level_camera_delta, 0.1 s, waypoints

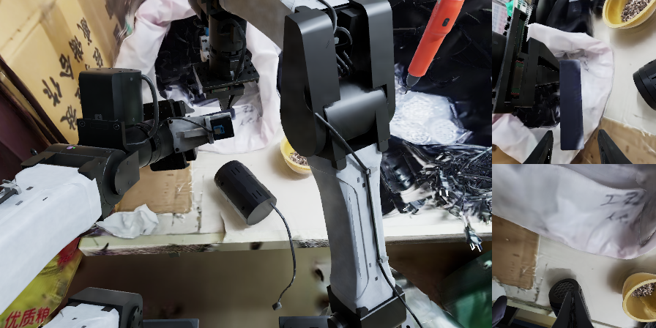R -38 415 472, -8 100 6, 93 5 36, 3. L -91 386 391, 37 50 79, 19 79 -59, 46. Camera 552, 1 78 62, 100 -1 0

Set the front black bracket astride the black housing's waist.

R499500500500500499497 L498499501500497499499
